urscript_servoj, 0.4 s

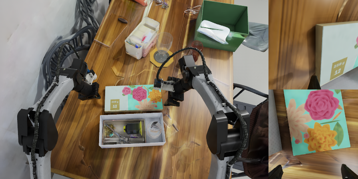R joints 7 125 103 -61 -26 -73, 437 -183 85, 5 45 -89, 99 -14 -2, 93. L joints -11 135 112 -62 25 -12, 455 147 50, 0 -43 -90, 0 -90 43, 0. Camera 79 -26 897, 44 -1 -90, -3 -100 -1
servoj([0.1252, 2.1895, 1.8051, -1.0719, -0.4510, -1.2806]) # right
rq_move(2) # right
servoj([-0.1972, 2.3647, 1.9620, -1.0771, 0.4413, -0.2179]) # left
rq_move(255) # left

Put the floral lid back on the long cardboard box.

servoj([0.0416, 2.3784, 1.9412, -1.1058, -0.5871, -1.5271]) # right
rq_move(0) # right
